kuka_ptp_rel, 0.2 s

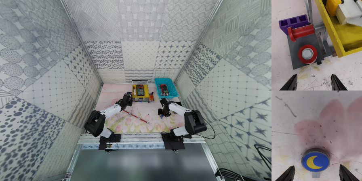R joints 14 85 45 -50 0 24, 219 -251 29, -1 0 -100, -18 -98 0, 69. L joints -31 85 49 -8 -10 -8, 362 125 113, 67 -22 -71, -30 -95 0, 55. Camera -113 57 887, 63 -1 -77, -1 -100 0

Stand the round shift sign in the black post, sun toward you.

R: PTP_REL {A1 0.01, A2 0.66, A3 -0.65, A4 1.29, A5 0.00, A6 0.01}
R: GRIP(69.6)
L: PTP_REL {A1 -0.03, A2 0.07, A3 0.13, A4 -0.21, A5 0.14, A6 -0.26}
L: GRIP(53.6)
